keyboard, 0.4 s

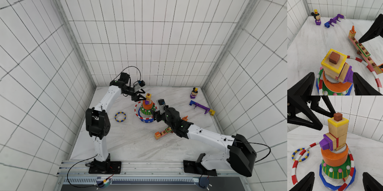R 88 667 449, -47 33 82, 87 1 49, 73. L 7 630 535, 86 51 9, 10 1 -100, 57. Camera 893, 0 76 65, 100 0 0

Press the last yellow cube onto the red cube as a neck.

L> x1
